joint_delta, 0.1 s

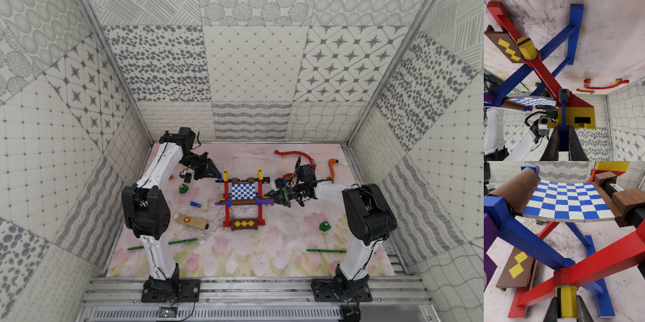R joints 15 106 58 -10 -66 -60, 323 -57 98, -4 94 -34, 100 6 5, 18. L joints -7 111 105 -77 43 -103, 368 151 205, 1 -70 -72, 100 4 -3, 10. Camera -118 57 881, 64 -1 -77, 0 -100 0

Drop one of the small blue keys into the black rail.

R500500500500500500482 L498493481518489498490
